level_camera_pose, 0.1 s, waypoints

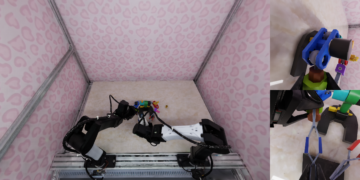R 43 770 336, -20 71 68, 95 -5 32, 11. L -1 785 460, 61 58 54, 57 -79 22, 34. Camera 872, -1 75 66, 100 1 0
R511693334480571568595495532011 L500696365561558554557421522034

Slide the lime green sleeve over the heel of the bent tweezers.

R511692334480570569595495531000 L501696364566552554550416520000
